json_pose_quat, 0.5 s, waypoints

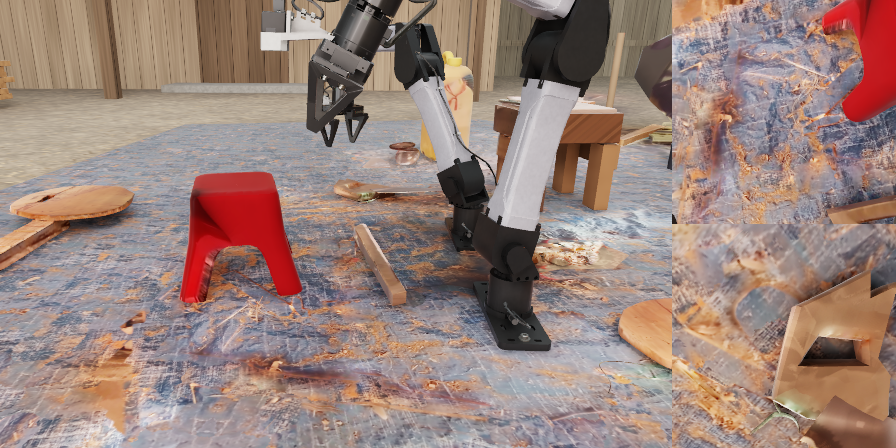R 284 -484 155, 6 -3 -100, -60 -80 -1, 92. L 276 227 300, 45 0 -89, 0 -100 -1, 92. Camera 214 920 384, 6 -95 -31, -100 -6 0
{"right": {"position": [0.284, -0.484, 0.155], "rotation": [0.004, 0.948, -0.316, 0.032], "gripper": 0.092}, "left": {"position": [0.276, 0.227, 0.300], "rotation": [0.003, -0.973, 0.002, -0.232], "gripper": 0.092}}

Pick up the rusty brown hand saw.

{"right": {"position": [0.268, -0.510, 0.123], "rotation": [0.002, 0.936, -0.353, 0.006]}}
